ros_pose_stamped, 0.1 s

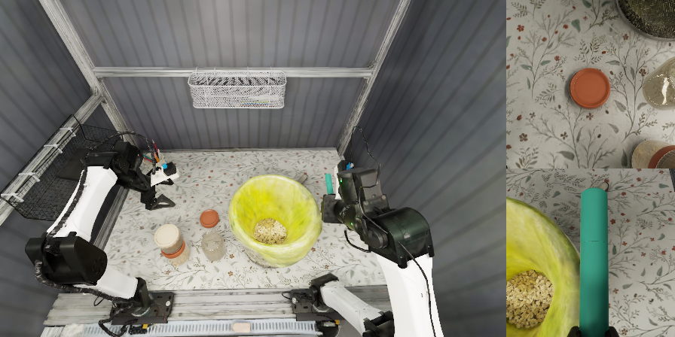R 175 -294 375, 67 -3 -74, -7 -100 -3, 16. L 301 212 250, 15 -60 -79, -96 -27 2, 94. Camera -130 -71 883, 65 -1 -76, -2 -100 0
right_pose: {position: {x: 0.1745, y: -0.2944, z: 0.3755}, orientation: {x: 0.931, y: -0.039, z: 0.362, w: 0.002}}
right_gripper: {position: 0.0156}
left_pose: {position: {x: 0.3006, y: 0.2122, z: 0.2504}, orientation: {x: 0.755, y: -0.569, z: 0.255, w: 0.203}}
left_gripper: {position: 0.0938}

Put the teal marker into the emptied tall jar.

right_pose: {position: {x: 0.1790, y: -0.2412, z: 0.3867}, orientation: {x: 0.912, y: 0.183, z: 0.367, w: 0.009}}
right_gripper: {position: 0.0000}
left_pose: {position: {x: 0.3013, y: 0.2098, z: 0.2570}, orientation: {x: 0.745, y: -0.573, z: 0.268, w: 0.214}}
left_gripper: {position: 0.0942}
